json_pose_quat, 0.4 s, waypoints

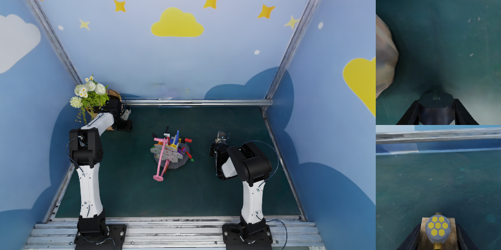R 441 -233 44, 93 -9 -36, -10 -99 -1, 38. L 556 309 37, 42 -6 -91, -14 -99 0, 42. Camera -122 -54 889, 63 0 -77, 0 -100 0
{"right": {"position": [0.441, -0.233, 0.044], "rotation": [0.024, 0.824, -0.047, 0.563], "gripper": 0.038}, "left": {"position": [0.556, 0.309, 0.037], "rotation": [0.017, 0.974, -0.066, 0.214], "gripper": 0.042}}

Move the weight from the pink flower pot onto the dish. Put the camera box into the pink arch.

{"right": {"position": [0.439, -0.233, 0.047], "rotation": [0.026, 0.827, -0.046, 0.559], "gripper": 0.000}, "left": {"position": [0.560, 0.309, 0.053], "rotation": [0.016, 0.971, -0.066, 0.229], "gripper": 0.000}}
